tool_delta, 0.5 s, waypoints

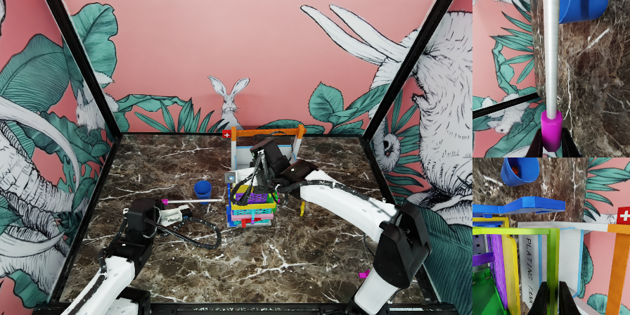R 63 680 504, -30 74 61, -4 -65 76, 10. L -236 741 431, -5 50 87, 2 87 -50, 16. Camera 887, 1 76 64, 100 -1 0

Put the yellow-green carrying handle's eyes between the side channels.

R495489513501500500490 L500500500500500499486
